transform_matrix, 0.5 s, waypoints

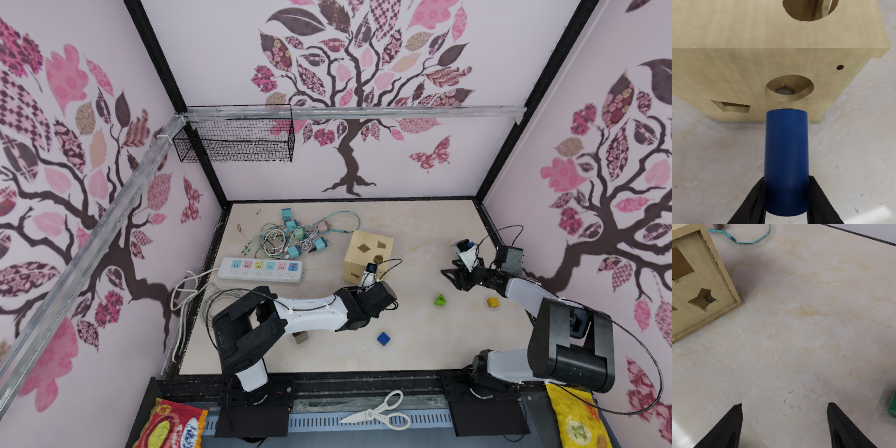R 324 -296 104, 64 48 -60, 57 -82 -5, 61. L 245 -11 94, 66 -21 -72, -32 -95 -1, 28. Camera -139 85 884, 65 -1 -76, -2 -100 -1
right matrix: 0.517 0.573 0.636 0.324 0.313 -0.818 0.483 -0.296 0.797 -0.050 -0.602 0.104; gripper: 0.061
left matrix: 0.680 -0.315 0.662 0.245 -0.234 -0.949 -0.211 -0.011 0.695 -0.012 -0.719 0.094; gripper: 0.028

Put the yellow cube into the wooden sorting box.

right matrix: 0.836 -0.004 0.548 0.245 -0.026 -0.999 0.033 -0.416 0.548 -0.042 -0.836 0.080
left matrix: 0.675 -0.325 0.662 0.246 -0.235 -0.946 -0.224 -0.015 0.699 -0.004 -0.715 0.094; gripper: 0.000
